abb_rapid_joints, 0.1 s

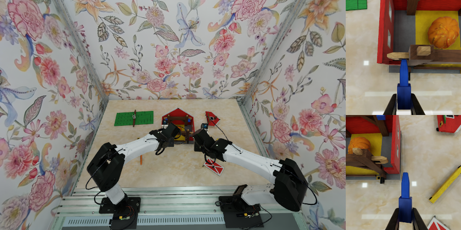R joints 44 78 52 -32 25 39, 290 -124 130, 64 3 -77, -2 -100 -6, 16. L joints -45 97 66 -35 -22 -39, 324 80 101, 55 -1 -84, -1 -100 0, 15. Camera -130 47 872, 65 -2 -76, -1 -100 1
T_ROB_R: MoveAbsJ [43.9,78.3,52.2,-31.6,25.2,39.0], vmax, fine, tool0;
T_ROB_R: g_MoveTo 15.6;
T_ROB_L: MoveAbsJ [-44.5,96.5,66.1,-34.6,-21.7,-38.7], vmax, fine, tool0;
T_ROB_L: g_MoveTo 15.0;

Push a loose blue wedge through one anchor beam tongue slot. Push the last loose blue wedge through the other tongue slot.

T_ROB_R: g_MoveTo 0.0;
T_ROB_L: MoveAbsJ [-44.1,96.9,65.8,-33.6,-21.0,-37.6], vmax, fine, tool0;
T_ROB_L: g_MoveTo 0.0;
